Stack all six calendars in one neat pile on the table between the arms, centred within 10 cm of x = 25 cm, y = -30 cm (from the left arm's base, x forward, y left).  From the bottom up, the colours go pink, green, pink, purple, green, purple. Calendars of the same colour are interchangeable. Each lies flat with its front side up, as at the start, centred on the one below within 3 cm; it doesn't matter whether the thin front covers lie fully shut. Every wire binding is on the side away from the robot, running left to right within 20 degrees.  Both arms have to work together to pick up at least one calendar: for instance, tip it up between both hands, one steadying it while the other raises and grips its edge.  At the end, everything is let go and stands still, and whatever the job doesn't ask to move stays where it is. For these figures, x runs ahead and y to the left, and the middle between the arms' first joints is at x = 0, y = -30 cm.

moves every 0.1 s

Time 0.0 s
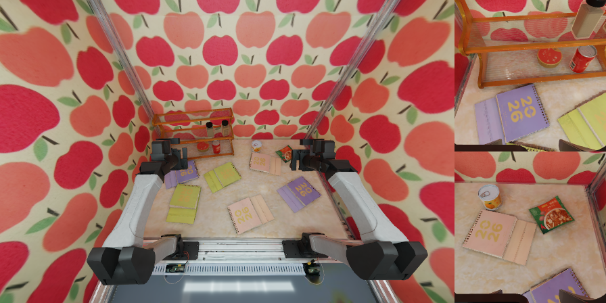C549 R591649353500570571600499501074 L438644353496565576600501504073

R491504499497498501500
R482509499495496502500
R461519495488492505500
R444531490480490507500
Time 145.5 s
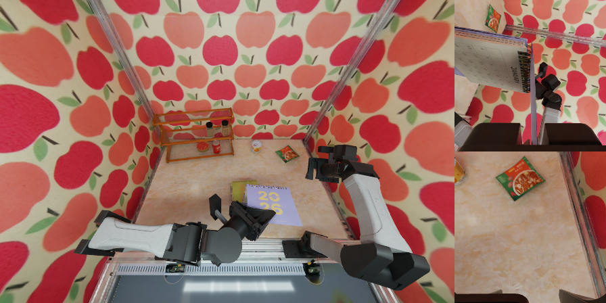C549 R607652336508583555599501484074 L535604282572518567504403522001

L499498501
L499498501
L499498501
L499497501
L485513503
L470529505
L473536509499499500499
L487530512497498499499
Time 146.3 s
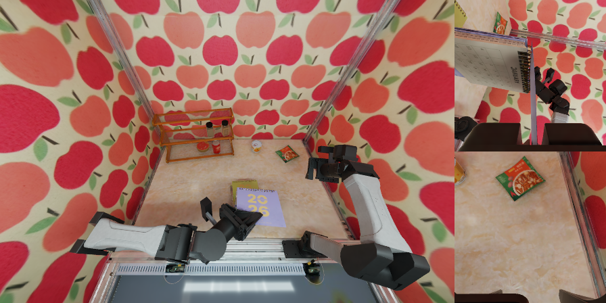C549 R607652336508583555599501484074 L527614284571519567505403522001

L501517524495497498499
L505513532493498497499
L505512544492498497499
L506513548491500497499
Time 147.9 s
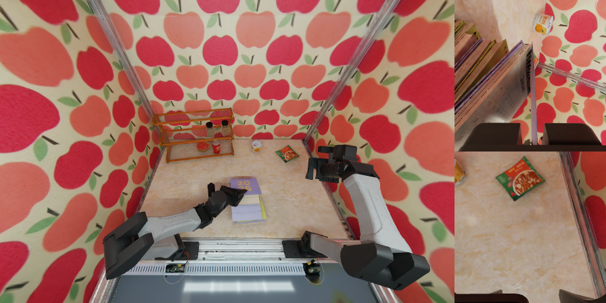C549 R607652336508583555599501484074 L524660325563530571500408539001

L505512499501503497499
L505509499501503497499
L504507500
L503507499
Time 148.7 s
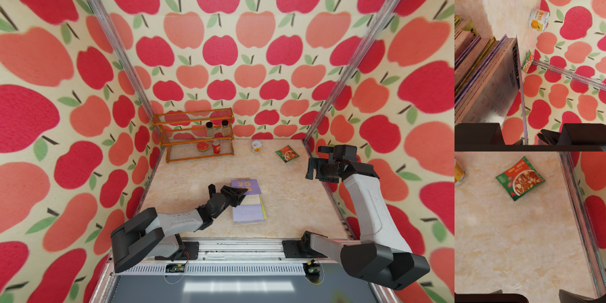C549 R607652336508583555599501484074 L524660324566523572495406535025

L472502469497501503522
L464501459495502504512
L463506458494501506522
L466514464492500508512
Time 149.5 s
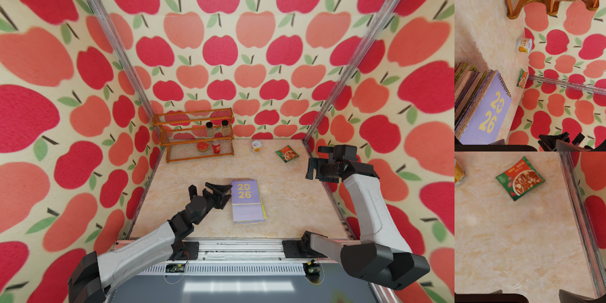C549 R607652336508583555599501484074 L502651324551527581513404524068

L440535545500500562508
L428531539496504563505
L414530528489507564500
L405530517483510564500
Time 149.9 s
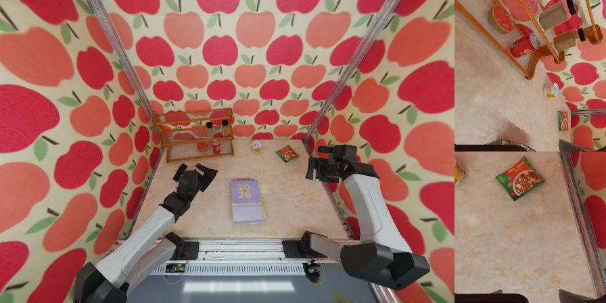C549 R607652336508583555599501484074 L478651343521545587560424525073

L401527499476515559500
L400523487472517554500
L407518473468519545500
L416514464467521537500
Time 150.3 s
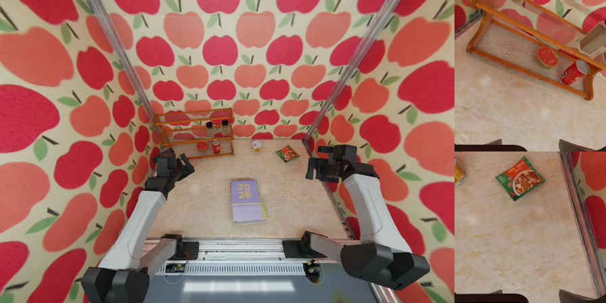C549 R607652336508583555599501484074 L443651346494563577589469532073

L432511458468521528500
L444509457470520521500
L465510461474518513500
L480510468478515507500
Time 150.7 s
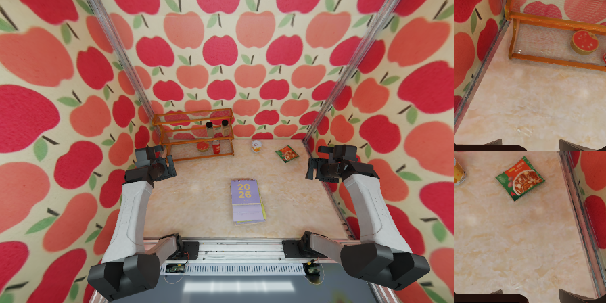C549 R607652336508583555599501484074 L423649339485575564597498526073

L495512476483512502500
L502512482487508499500
L505511487490505497500
L505509490492503496500
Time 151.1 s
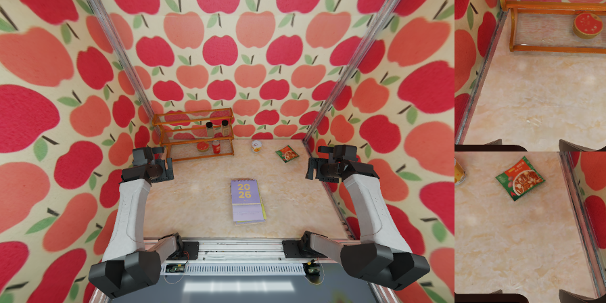C549 R607652336508583555599501484074 L421650335486579560598503519073

L505508491493502496500
L505508492493502496500
L505508492493501496500
L505508492493501496500
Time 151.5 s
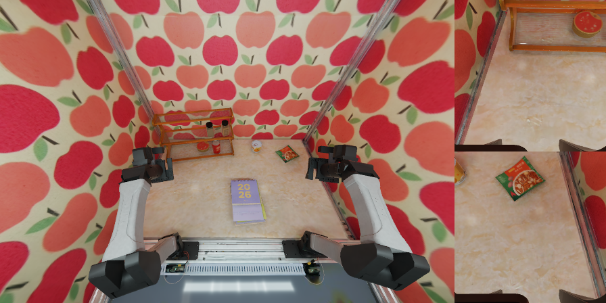C549 R607652336508583555599501484074 L421650335486579560598503518073

L505508492493501496500
L505508492493501496500
L505508492493501496500
L505507493493501496500
L505507493493501496500
L504506494494501496500
L504505494496501496500
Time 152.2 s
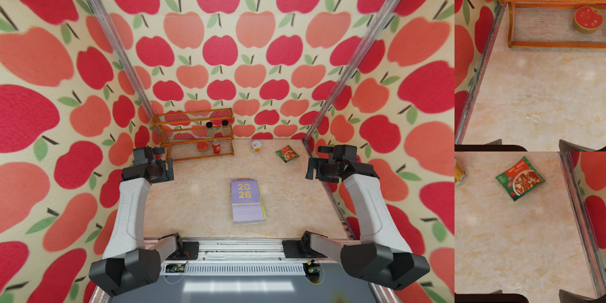C549 R607652336508583555599501484074 L422651335487581558598503518073

L504504495496501497500
L503504495496501497500
L503504495496501497500
L503504495496500497500
L503504495496500497500
L503504495496500497500
L503504495496500497500
L503504495496500497500
L503504495496500497500
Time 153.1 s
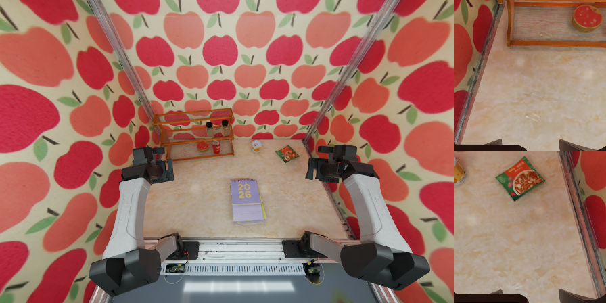C549 R607652336508583555599501484074 L422651334488581557598502517073

L503503496497500498500
L502502497
L501501498
hold
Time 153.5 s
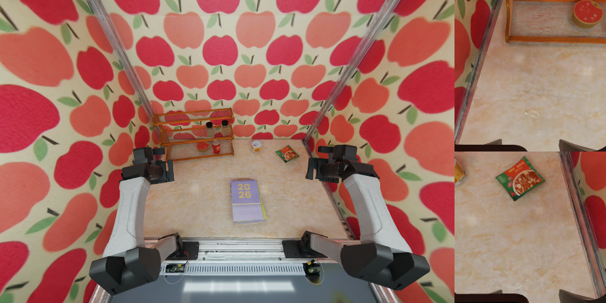C549 R607652336508583555599501484074 L422652333489583555599501517073

hold
hold
hold
hold
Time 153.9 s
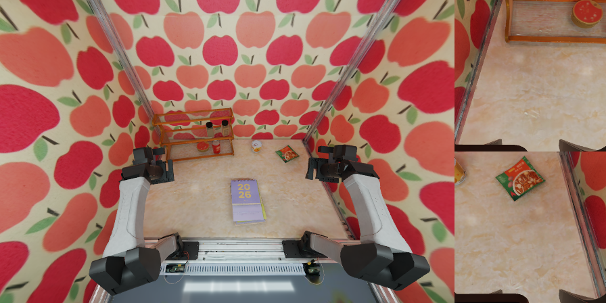C549 R607652336508583555599501484074 L422652333490583555599501517073

hold
hold
hold
hold
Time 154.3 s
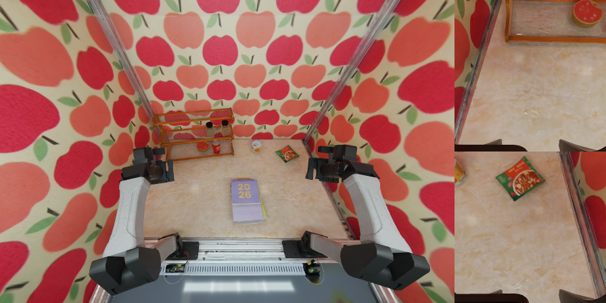C549 R607652336508583555599501484074 L423652333490583555599501517073

hold
hold
hold
hold
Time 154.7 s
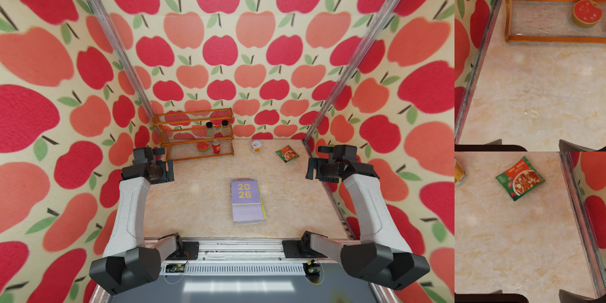C549 R607652336508583555599501484074 L422652333490583555599501517073

done
